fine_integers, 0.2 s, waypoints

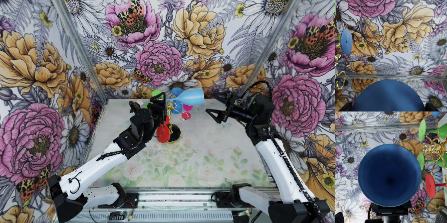R 301 -140 431, 50 87 -2, -4 0 -100, 92. L 316 66 430, 93 -36 0, 1 2 100, 73. Camera -128 50 878, 65 0 -76, 0 -100 0
30060,-13954,43110,-15441,4401,-3739,9229,31624,6554,43011,13481,9517,9182,7318

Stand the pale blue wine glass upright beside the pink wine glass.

30154,-13904,43528,-15382,4366,-4121,9340,31727,6314,43310,13386,9342,9047,3250
